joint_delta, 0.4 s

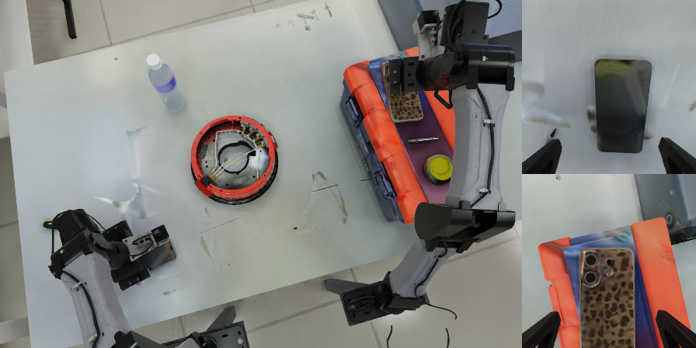R joints -18 118 134 -80 -2 -8, 453 -368 251, 43 -10 -90, -18 -98 2, 92. L joints 25 94 65 -61 9 102, 260 328 68, 4 -13 -99, -98 -22 -1, 92. Camera 153 49 949, 24 -7 -97, -26 -97 0

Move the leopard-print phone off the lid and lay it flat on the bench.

R499529494484498496500 L498511461527508503500
